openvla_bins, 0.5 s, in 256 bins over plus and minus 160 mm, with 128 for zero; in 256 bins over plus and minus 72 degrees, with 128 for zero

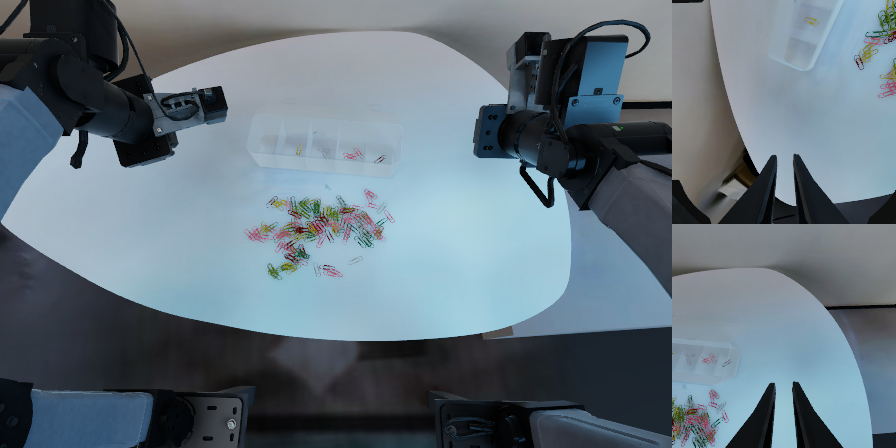R 234 -147 536, 1 -37 93, 100 1 0, 19. L -248 -133 529, 1 -7 100, 27 96 7, 19. Camera 612, -1 -35 -94

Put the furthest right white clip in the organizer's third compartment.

151 147 133 125 130 135 56 128 128 128 128 128 128 54
